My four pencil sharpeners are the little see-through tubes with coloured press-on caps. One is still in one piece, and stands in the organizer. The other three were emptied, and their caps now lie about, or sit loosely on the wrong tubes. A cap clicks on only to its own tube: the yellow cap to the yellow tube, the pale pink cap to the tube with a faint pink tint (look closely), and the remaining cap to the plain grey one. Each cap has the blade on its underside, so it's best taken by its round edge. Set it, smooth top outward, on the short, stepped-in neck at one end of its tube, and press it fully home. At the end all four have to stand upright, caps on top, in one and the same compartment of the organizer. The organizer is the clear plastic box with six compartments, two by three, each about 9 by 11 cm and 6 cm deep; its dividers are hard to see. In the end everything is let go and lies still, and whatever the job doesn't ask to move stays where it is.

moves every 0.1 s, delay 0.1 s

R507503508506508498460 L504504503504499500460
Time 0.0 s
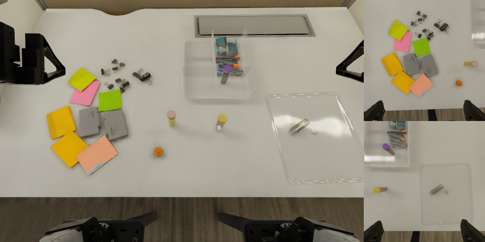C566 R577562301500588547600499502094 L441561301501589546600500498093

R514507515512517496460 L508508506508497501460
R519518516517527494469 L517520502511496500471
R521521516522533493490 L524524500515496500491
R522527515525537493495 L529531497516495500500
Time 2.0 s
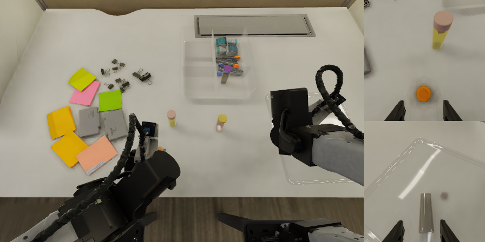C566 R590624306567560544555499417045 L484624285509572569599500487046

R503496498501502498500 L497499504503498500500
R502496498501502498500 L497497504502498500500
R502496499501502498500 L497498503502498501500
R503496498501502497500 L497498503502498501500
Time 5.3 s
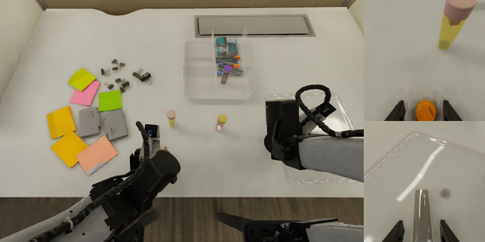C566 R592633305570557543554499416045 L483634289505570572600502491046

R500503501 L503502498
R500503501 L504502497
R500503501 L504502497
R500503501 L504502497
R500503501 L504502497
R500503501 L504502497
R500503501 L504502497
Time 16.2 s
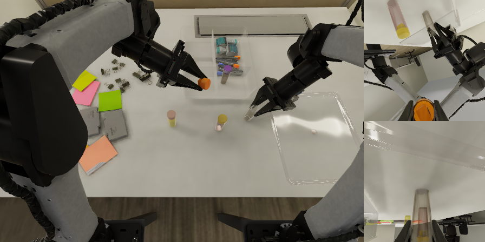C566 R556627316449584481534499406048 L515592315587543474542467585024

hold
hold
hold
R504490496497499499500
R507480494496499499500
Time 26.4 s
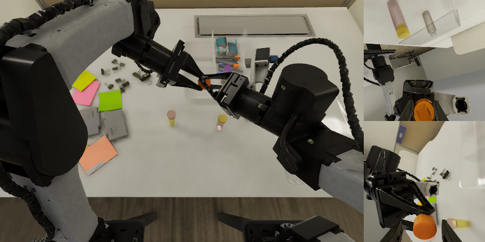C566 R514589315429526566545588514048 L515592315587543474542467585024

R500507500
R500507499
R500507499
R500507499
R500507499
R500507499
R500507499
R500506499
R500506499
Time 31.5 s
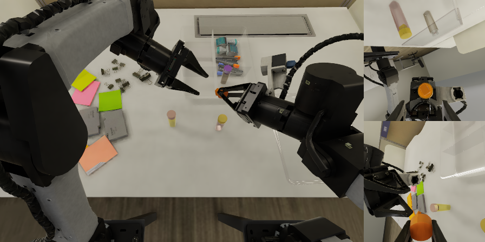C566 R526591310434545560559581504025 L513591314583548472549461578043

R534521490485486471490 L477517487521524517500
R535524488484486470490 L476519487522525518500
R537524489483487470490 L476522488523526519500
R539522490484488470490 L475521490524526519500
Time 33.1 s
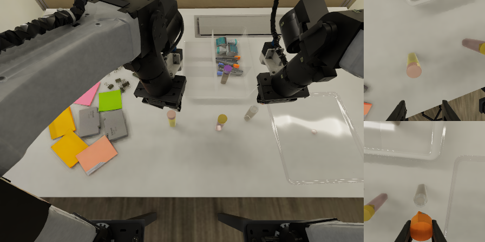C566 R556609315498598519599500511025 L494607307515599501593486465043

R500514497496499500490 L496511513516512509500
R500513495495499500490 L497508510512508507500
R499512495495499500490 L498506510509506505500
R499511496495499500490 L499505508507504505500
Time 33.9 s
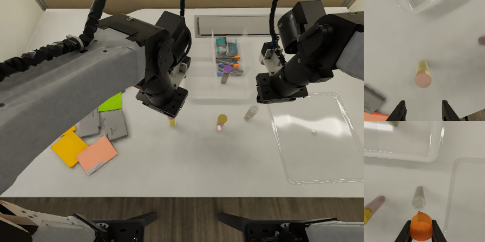C566 R556610316499598519599499511025 L493610308509599511589497454043

R499509496496499501490 L500502505503500502500
R499505496497499501490 L500502505503500502500
R500503496 L500502504502500502500
R500502496 L499502505502500502500
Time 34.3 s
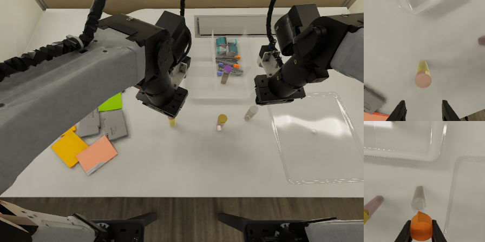C566 R556612315499599516599499511025 L493610308509599511589497454043

R500502496 L499502505502500502500
R500502496 L500502504502500502500
R500502497 L500502504502500502500
R500502496 L500502504502500502500
R500502497 L500502504502500502500
R500502497 L500502504502500502500
R500502497 L500502504502500502500
R500502497 L500502504502500502500
R500502497 L500502504
R500502497 L500502503
R500501498 L501502502
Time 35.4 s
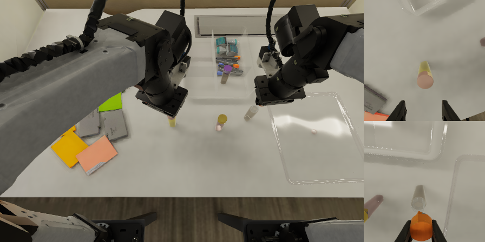C566 R556612315499599516599499511025 L492610309508599513589499454043

L501503502
L501502502
L501502501
L501502501
L501503501
L501503501
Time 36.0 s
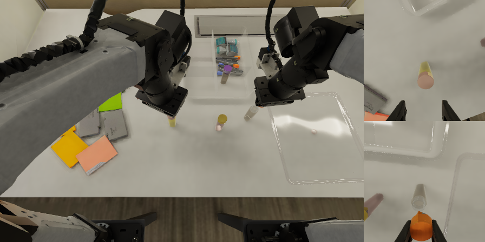C566 R556612315499599515599499512025 L492610309508599513589499454043

L501502501
L501503501
R499502502 L501503501
R498503504 L501503501
R497506505501500500490 L501503501
R497507506 L501502501
R497508506 L501503501
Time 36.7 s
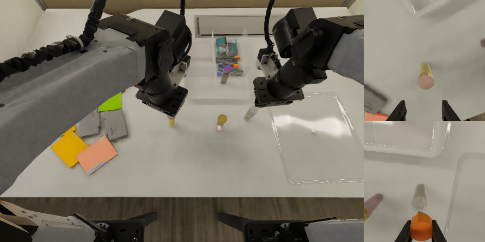C566 R556613315499599514599500512025 L493610309508599514589499454043

R496510506 L501503500
R497513505 L500503500
R497515504502500500490 L500503500
R497515503 L500502500
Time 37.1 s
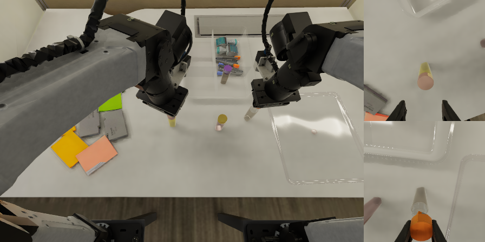C566 R556617315499599514599500512025 L493610309508599514589499454043

R497514503 L500503500
R498515500500500500490 L500503500
R499517496497500499490 L500503500
R500521491494500499490 L500503500
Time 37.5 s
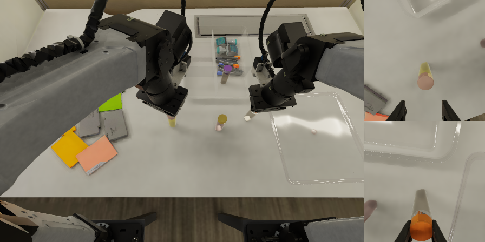C566 R556621315498599514599500512025 L493610309508599514589499454043

R501525485491500498490 L500503500
R502533478488501498490 L500503500
R503542472484501497490 L500502500
R502530480489501498490 L500502500
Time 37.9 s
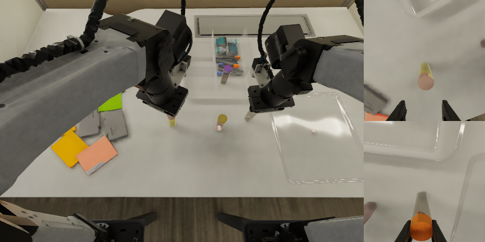C566 R555622315498599514599500512025 L493610309508599514589500454043

R501517488493500498490 L500502500
R500507496497500499490 L500502500
R500497503502501499490 L500502500
R500493502501501499490
R500490500
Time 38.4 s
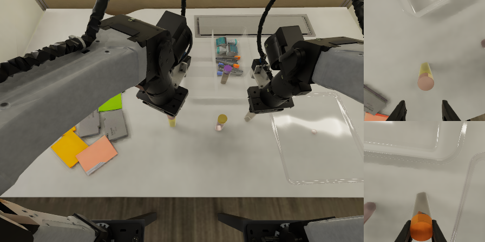C566 R555622315498599514599500512025 L493610309508599514589500454043

R500484500
R500478500
R499473503
R499471505503500499490
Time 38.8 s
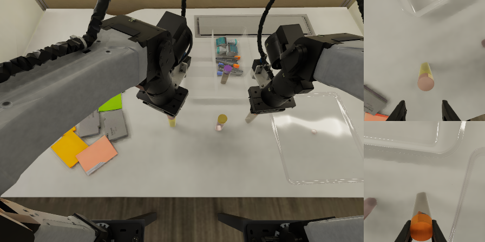C566 R556620314498599512599500512025 L493611309507599513589500454043

R499472506504500499490
R499475505504501500490
R499481504504501500490
R499485504504501500490
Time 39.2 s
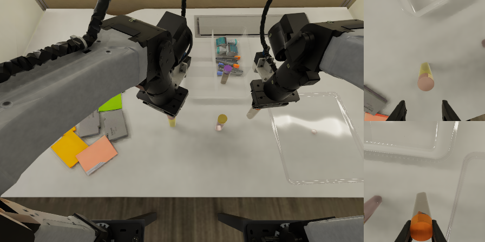C566 R555616315498599512599500512025 L493611309507599513589500454043

R499487505505500499490
R499487505505501500490
R499487506505501500490
R499487506505500500490
R499487506505500499490
R499487506505501499490
R499487506505501500490
R499487506505501500490
R499487506505500500490
R500487506505501500490
R500487506505501500490
R499487506505501500490
R499487506505501500490
R500479500502500499490
R501471494499500499490
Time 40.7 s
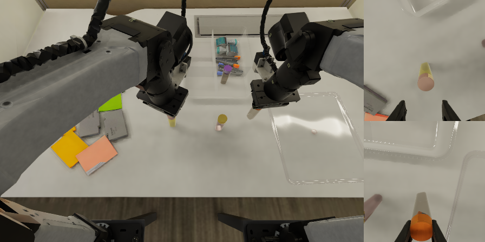C566 R555615314498599511599500512025 L493611309507599513589500454043

R501454497
R500444500
R499444520503498500490
R497451535504496500490
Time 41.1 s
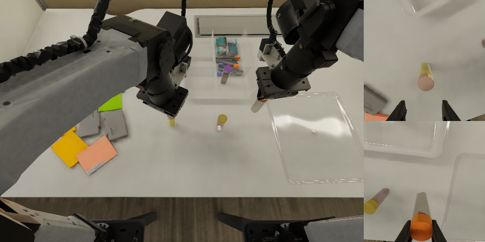C566 R555600317498599513599500513025 L493611309507599513589500454043

R496475549502495500490
R495495555501494500490
R495506554500495500490
R496506552501495500490
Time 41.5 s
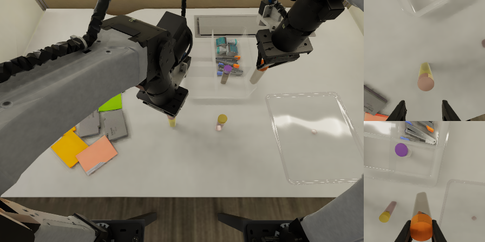C566 R552595336497599516598500518025 L493611309507599513589500454043

R497502544502496500490
R498499536502497500490
R499498524502498500490
R500499517
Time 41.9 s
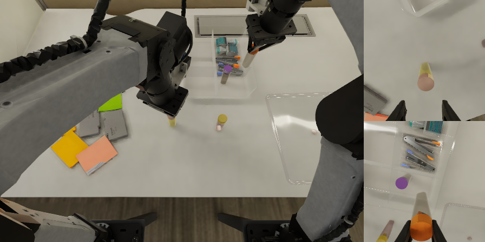C566 R551597351496598519598500522025 L493611309507599513589500454043

R501499511
R501498510501500500490
R502499506
R502499502501500500490
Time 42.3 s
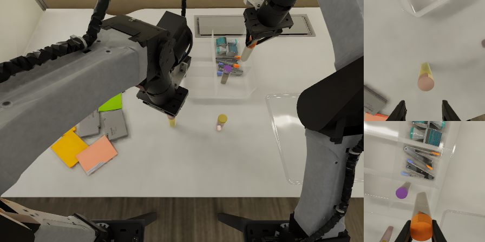C566 R550597354496598520597499523025 L493611309507599513589500454043

R502498503
R502498503
R502495504
R502494504503501500490
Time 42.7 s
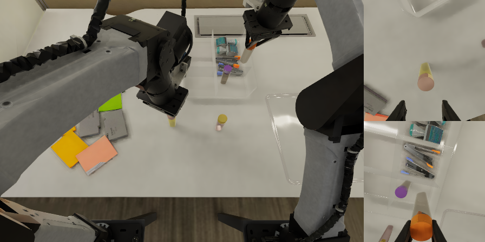C566 R550598354496598519597499523025 L493611309507599513589500454043

R502494504503501500490
R502494504503501500490
R502494504503501500490
R502495504503501500490
R502495504503501500490
R501495503
R501495502
R501495502
R501495501
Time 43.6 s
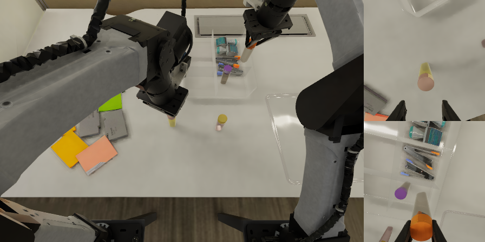C566 R550598354496598520597499523025 L493611309507599513589500454043

R501495501
R501495501
R501495501
R501495501
R501495501
R501495501
R501495501
R503504502499501500490 L503508503501500500500
R505512504497500499490 L506516506503500499500
R505521508499501500490 L506523506
R503530510500500500490 L504527504501500500500
R501537507 L502524502
R499525509505500500490 L501520502
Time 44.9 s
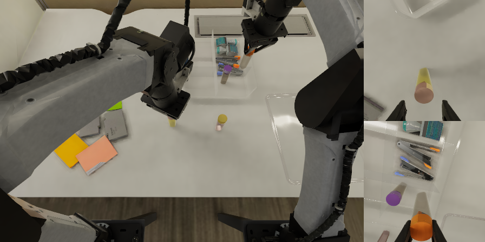C566 R552611354497599511598500522025 L494617311507599514588500453043

R499511510509500501490 L500515500500499500500
R499501510510500501490 L499511500
R499497509509500501490 L499510500
R499495508508500501490 L499508499
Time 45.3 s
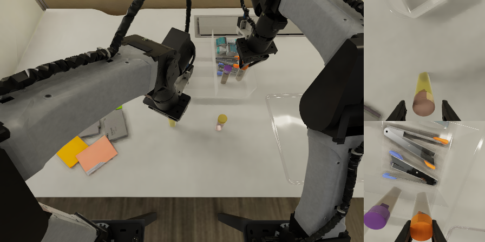C566 R552620354497599512598500522025 L494620311508599514588500453043

R499496505506500500490 L498507498
R499495504505500500490 L498506497
R500494503504500500490 L498506497
R500497502503500500490 L498506497
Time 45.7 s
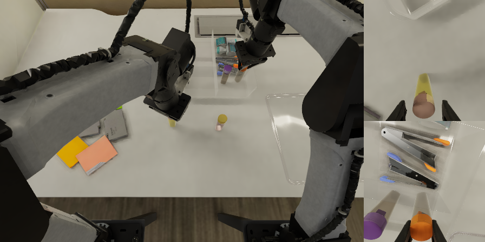C566 R552621354497599513598500522025 L495620311508599514588500453043

R500498501503500500490 L498505497
R500500500 L498505497
R500503499502500500490 L498505497
R500502499 L498505497
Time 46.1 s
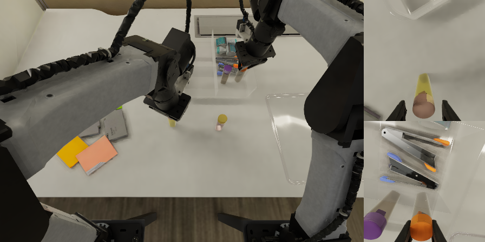C566 R552622354497599515598500522025 L495620311508599514588500453043

R500502498500500500490 L498505497
R500502498 L498505497
R500502499 L498503498
R500502499 L499501500
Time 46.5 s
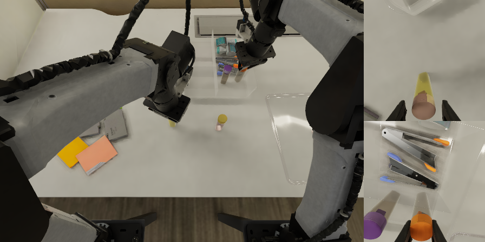C566 R552622354497599515598500522025 L494621310507599513588500453043

R500502499
R500502499
R500502499
R500502499
R500502499
R500502499
R500502499
R500502499
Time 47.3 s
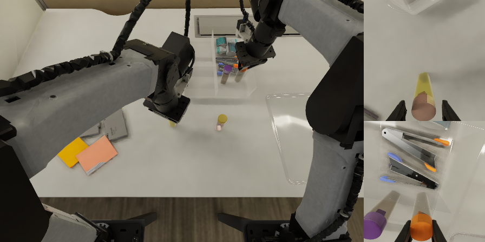C566 R552622354497599515598500522025 L494621310507599513588500453043

R500502499
R500502499
R500502499499500500519 L500499500500500500460
R500502499499500500519 L500499500500500500460
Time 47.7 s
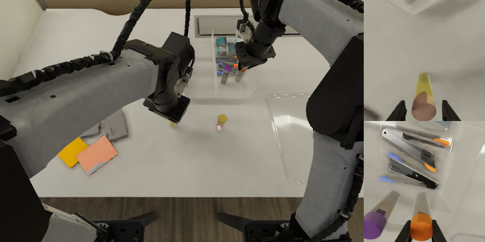C566 R552622354497599515598500522029 L494621310507599513588500453025

R500502499499500500514 L500499500500500500475
L501499500500500500475
L500499500500500500475
hold
R501492495497500499500 L498490497499500501490
R501486489495500499500 L497481493497500501490
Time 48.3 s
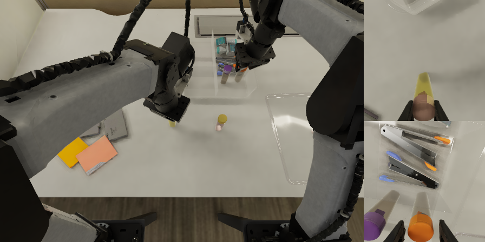C566 R552622353497599514598500522043 L494621310507599513588500453025

R500470492496500499500 L495470492497500502490
R499459494498500499500 L494460493497499502490
R491456488503498500500 L490447496499497500490
R484462477505496500500 L485439496501495500490
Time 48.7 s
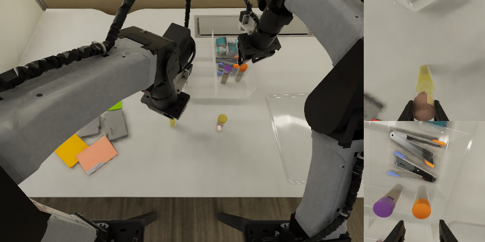C566 R552611354496599516598500522043 L493613309506599511589500454025

R476476454503494500500 L465453494502488499490
R467475447506492500500 L446470492502482499490
R465477442508492501500 L432488488500478500490
R467481443508493501500 L430497486498478501490
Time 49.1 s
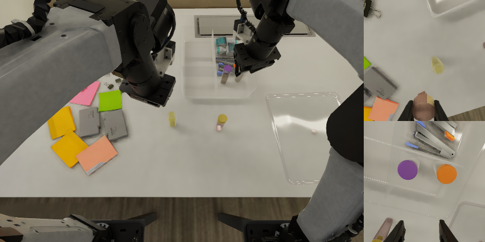C566 R544609334496599511595501531043 L479601309505599516595500469025

R469487444507494501500 L434499486498479500490
R470491444506494501500 L436498487499480500490
R473494453506495501500 L445497488500483500490
R478495461506495501500 L455497490500486500490
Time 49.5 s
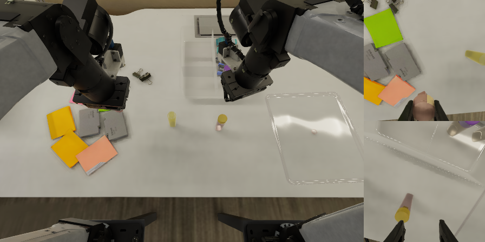C566 R534609312494599511591501541043 L457601306501599516600500495025

R486500479505498501500 L469497492500491500490
R492505489505499501500 L477498494499494500490
R497505497504501500500 L486498495
R499503499504501500500 L490498495500499500490
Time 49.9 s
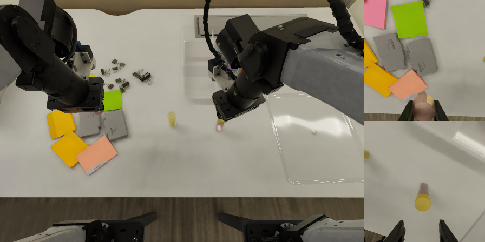C566 R531612305493599510590501544043 L448601304499599516600500506025

R500496502504501500500 L495497496
R501494502504501500500 L498497497
R501492501503501500500 L500497498
R501493501503501500500 L500497498
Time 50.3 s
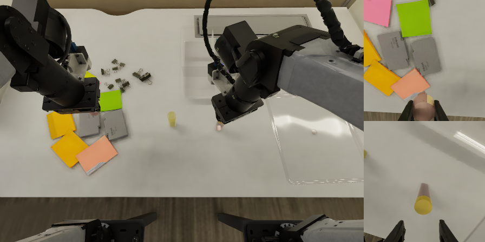C566 R530613306493599511590501544043 L447601304498599516600500507025

R501493501503501500500 L500497498
R501493501503501500500 L500497498
R501493501503501500500 L500497498
R501493501503501500500 L500497498
R501493501503501500500 L500498498
R501494500
R500496500
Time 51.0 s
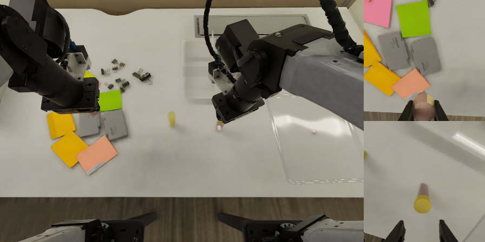C566 R531612306493599513590501543043 L447600304498599516600501506025

hold
hold
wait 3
R498508503501499500500
R496514506
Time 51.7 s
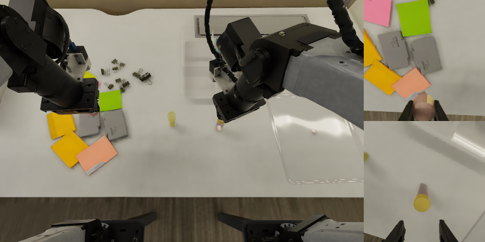C566 R531611306493599514590500543043 L447601303498599516600501506025

R497514507
R497516506
R498519505
R499522503
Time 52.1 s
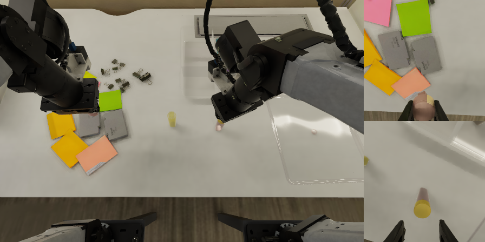C566 R530614307492598517590500543043 L447601303498599516600501506025

R499518502
R499516502
R499515502
R500515501
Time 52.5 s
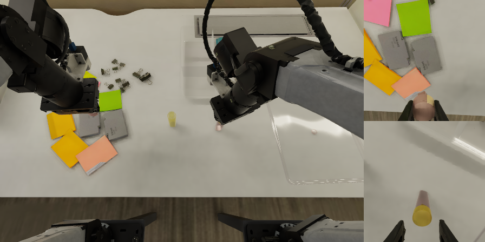C566 R530617308492598517590500543043 L447601303498599516600501506025

R500515500497500499500
R500515500497500498500
R500513499497500498500
R500510499497500499500
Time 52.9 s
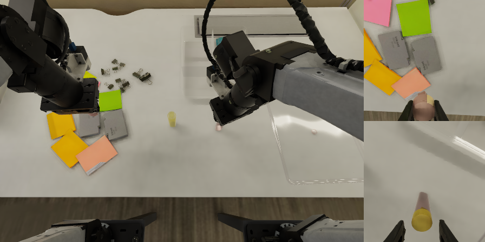C566 R530619308493598516590500543043 L447601303498599516600501506025

R501508499497500499500
R501508499497500499500
R501508499
R501508499
R501508499
R500507499
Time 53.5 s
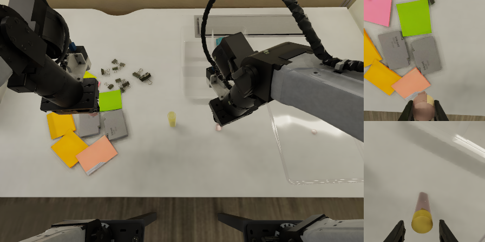C566 R530620307493599515590500543043 L447601303498599516600501506025

R500504500
hold
hold
hold
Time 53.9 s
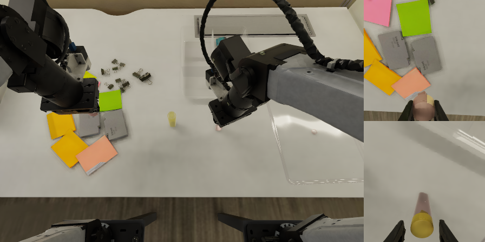C566 R530621307494599514590500543043 L447601303498599516600501506025

R500500500500500500460
R500500500500500500460
R500500500500500500476
R500500500500500500476
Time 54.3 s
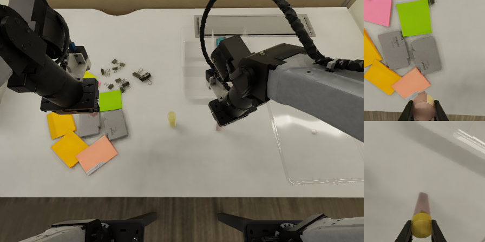C566 R530621307494599514590500543025 L447601303498599516600501506025

R500500500500500500476
R501491497498500500490
R503483493497500499490
R503473494497500499490
R502467494497500499490
R487462499499497500490
